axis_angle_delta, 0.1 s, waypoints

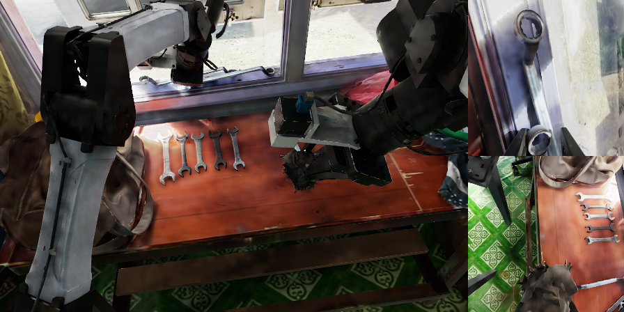R 220 -79 221, 5 63 -78, 95 20 22, 23. L 571 206 106, 48 41 -78, 83 8 55, 33. Camera -63 -49 558, 65 15 -75, 16 -99 -6

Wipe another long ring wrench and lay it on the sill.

right position: 0.0 -0.1 0.1; rotation: 0.06 -1.00 0.01 0.5; gripper: 0.0
left position: -1.5 -0.2 2.0; rotation: 0.30 0.92 -0.25 0.8; gripper: 4.0
